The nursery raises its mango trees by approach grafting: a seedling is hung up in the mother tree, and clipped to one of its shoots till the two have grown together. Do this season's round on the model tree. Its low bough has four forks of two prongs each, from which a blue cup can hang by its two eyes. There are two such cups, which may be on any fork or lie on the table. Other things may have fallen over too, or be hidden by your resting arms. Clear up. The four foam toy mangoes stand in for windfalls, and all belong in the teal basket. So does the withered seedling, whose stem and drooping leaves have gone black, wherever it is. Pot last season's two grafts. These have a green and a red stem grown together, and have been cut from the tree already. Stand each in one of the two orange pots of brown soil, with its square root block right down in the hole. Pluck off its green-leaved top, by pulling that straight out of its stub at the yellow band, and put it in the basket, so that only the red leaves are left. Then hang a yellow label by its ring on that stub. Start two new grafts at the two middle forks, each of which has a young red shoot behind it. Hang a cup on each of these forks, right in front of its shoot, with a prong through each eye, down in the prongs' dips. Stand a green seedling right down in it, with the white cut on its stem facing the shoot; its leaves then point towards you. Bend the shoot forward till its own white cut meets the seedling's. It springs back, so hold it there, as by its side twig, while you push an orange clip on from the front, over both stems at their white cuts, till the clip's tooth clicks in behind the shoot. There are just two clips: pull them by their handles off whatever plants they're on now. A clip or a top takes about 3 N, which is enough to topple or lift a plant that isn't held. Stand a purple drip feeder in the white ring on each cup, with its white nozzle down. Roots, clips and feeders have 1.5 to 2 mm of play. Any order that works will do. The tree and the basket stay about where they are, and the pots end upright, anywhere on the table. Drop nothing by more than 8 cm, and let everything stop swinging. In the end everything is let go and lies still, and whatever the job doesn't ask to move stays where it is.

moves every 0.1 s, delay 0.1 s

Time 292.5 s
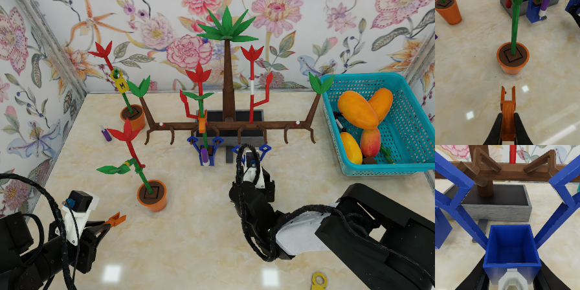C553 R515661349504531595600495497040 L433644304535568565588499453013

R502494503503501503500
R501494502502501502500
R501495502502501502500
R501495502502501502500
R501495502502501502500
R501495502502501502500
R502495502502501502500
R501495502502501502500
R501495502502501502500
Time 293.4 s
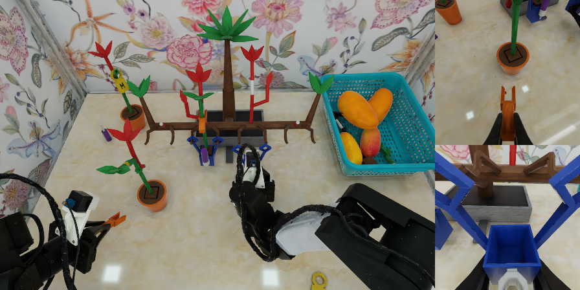C553 R515661349504531595600496497040 L433644304535568565588499453013

R502495502
R502496502
R502496501
R502496501
R502496501
R502497501
R502497501
R502497501
R502497501
R502497501
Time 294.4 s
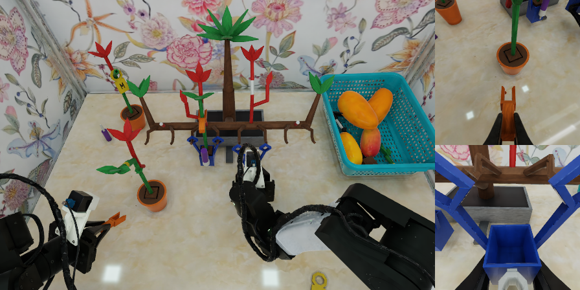C553 R515660349503530595600497497040 L433644304535568565588499453013

R502497501
R502498501
R502499501
hold
hold
hold
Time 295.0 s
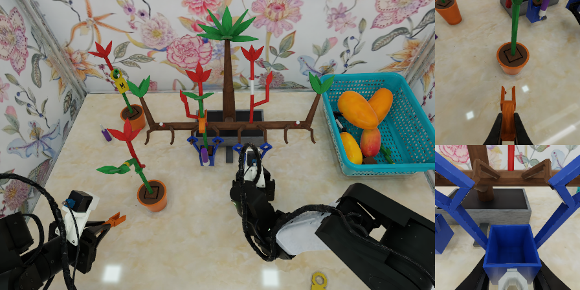C553 R515660350504529596600498497040 L433643304535568565588499453013

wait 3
R496502502498495500500
R493505505497491501500
R493506507496489501500
R492505507496489501500
R498497508500494502500
R504490510504499502500
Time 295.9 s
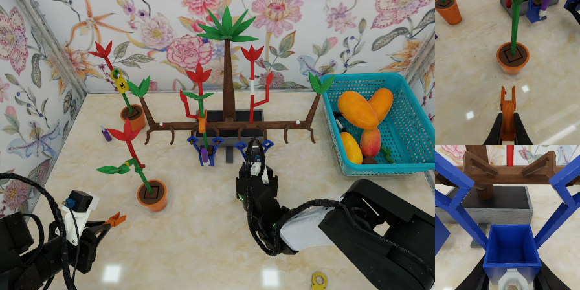C553 R517661352498532595600499502040 L433643304535568565588499453013

R497500514506503501500
R488511518507506500500
R489512523507506501500
R493512522504504501500
R498509512
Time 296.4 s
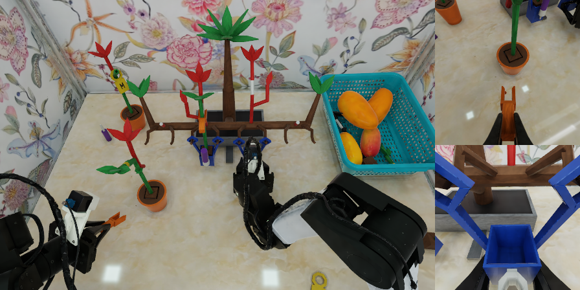C553 R515664358503526596600500497040 L433643304535568565588499453013

R498510507500500499500
R496510504
R495510503
R495509502
R495509502
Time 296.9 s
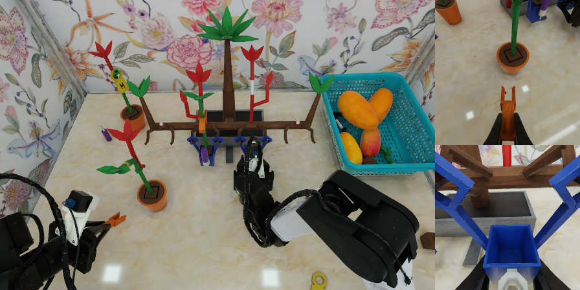C553 R516664359504525597600501496040 L433643304535568565588499453013

R498505501
R501501499499501499500
hold
hold
hold
R501501499
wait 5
R501501500499501499519
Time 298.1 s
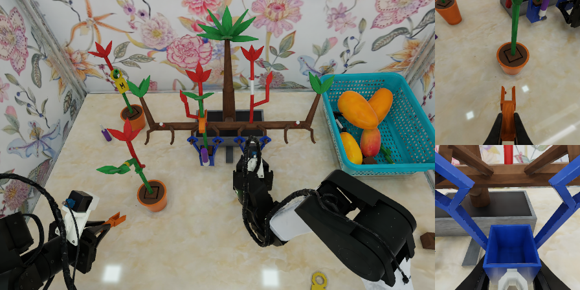C553 R516664359504525597600500495040 L433643304535568565588499453013

R501501500499500499519
R500500500500500500512
R498499500
R497499500
R496499500
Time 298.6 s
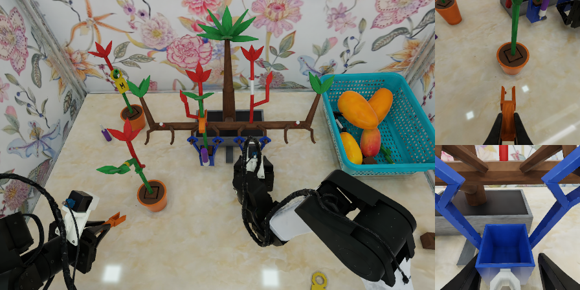C553 R517665359507526596600498493058 L433643304535568565588499453013

R499501487499499500500
R502504474497500499500
R506506460495501498494
R507507453493502498494
R522505449492506497488
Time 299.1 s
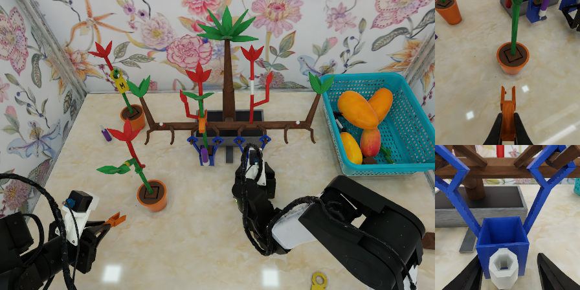C553 R517664350508528596600497492053 L433643304535568565588499453013

R538504446491510496488
R558499448492515495488
R567495451494518496488
R576493458497522496489
R581494462498525495494
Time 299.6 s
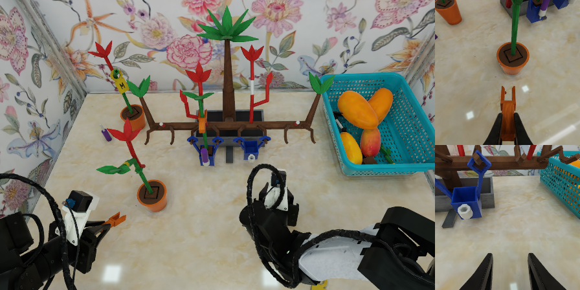C553 R535658331525533591597495475031 L433643304535568565588499453013

R583495464499526494500
R583495464500526493500
R585494464501527491500
R583493464502527490500
R582492464502527489500
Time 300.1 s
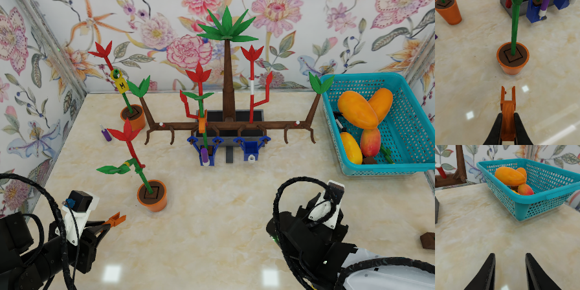C553 R563651318554528580583496445029 L433643304535568565588499453013

R581491463502527489500
R577487465502528490500
R572483468503529491500
R567484469502529491500
R562485470500529492500
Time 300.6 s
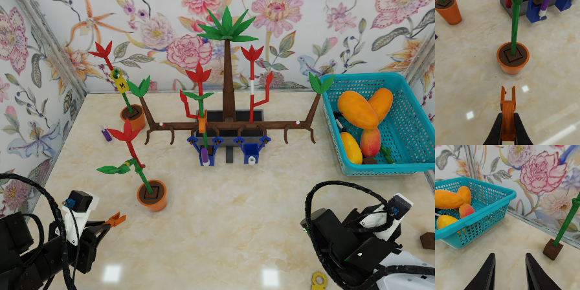C553 R591645306582518554555497417029 L433643304535568565588499453013

R551487474500526494500
R542489478499522496500
R528493485499515497500
R520496489498510497500
R510497495498505498500
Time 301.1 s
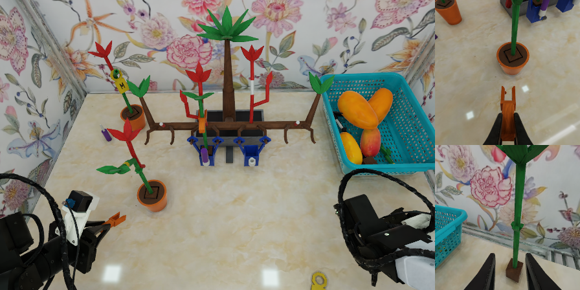C553 R607641299595514528528500404029 L433643304535568565588499453013

R505499497497503498500
R502502498495501498500
R501502499495500498500
R501504497495500498500
R502506496494500499500
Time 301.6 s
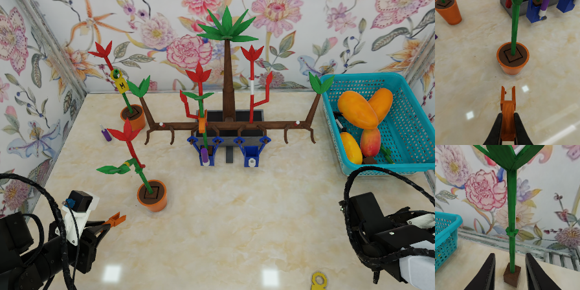C553 R608640298596513526526501404029 L433643304535568565588499453013

R502507495494500499500
R502507495494500499500
R502507495494500498500
R502507495493500498500
R502507495493500498500
